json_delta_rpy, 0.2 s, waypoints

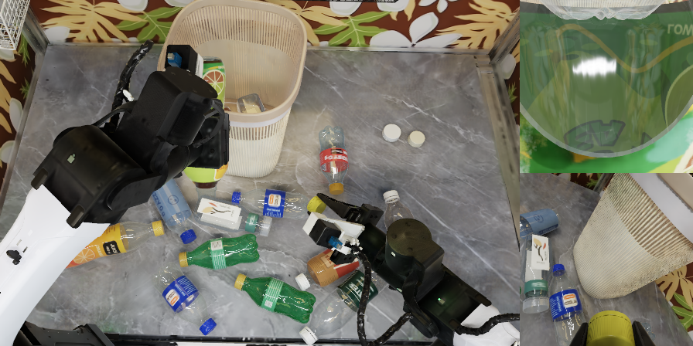R 245 -80 203, 68 67 -30, 69 -44 57, 28. L 306 99 362, 67 -22 -70, -15 -97 17, 57. Camera -20 20 912, 42 0 -91, 2 -100 1

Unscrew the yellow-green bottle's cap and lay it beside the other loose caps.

{"right": {"position": {"x": 36.2, "y": -31.6, "z": -18.7}, "rotation": {"roll": 0.2, "pitch": 16.7, "yaw": -8.9}, "grip": 0.00}, "left": {"position": {"x": 42.9, "y": -17.9, "z": 38.0}, "rotation": {"roll": 25.4, "pitch": -8.0, "yaw": -23.7}, "grip": 0.18}}
